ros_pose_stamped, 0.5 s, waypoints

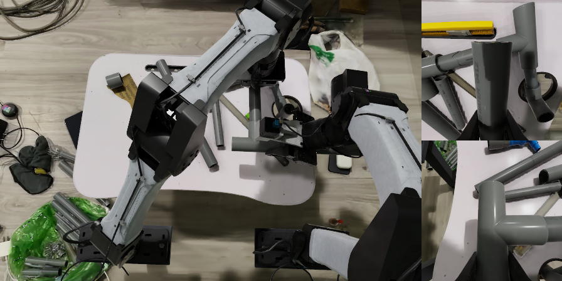R 217 -123 97, -1 65 -76, 100 -2 -3, 32. L 367 -88 94, 3 0 -100, 1 -100 0, 27. Camera 53 -5 734, 26 2 -96, 3 -100 -2
right_pose: {position: {x: 0.2174, y: -0.1227, z: 0.0966}, orientation: {x: -0.675, y: -0.652, z: -0.237, w: 0.250}}
right_gripper: {position: 0.0317}
left_pose: {position: {x: 0.3670, y: -0.0883, z: 0.0939}, orientation: {x: -1.000, y: -0.005, z: -0.014, w: 0.000}}
left_gripper: {position: 0.0265}

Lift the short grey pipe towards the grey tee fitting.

right_pose: {position: {x: 0.2444, y: -0.1244, z: 0.1036}, orientation: {x: -0.664, y: -0.659, z: -0.281, w: 0.217}}
right_gripper: {position: 0.0000}
left_pose: {position: {x: 0.3201, y: -0.0837, z: 0.0953}, orientation: {x: -0.999, y: 0.019, z: 0.031, w: 0.019}}
left_gripper: {position: 0.0000}
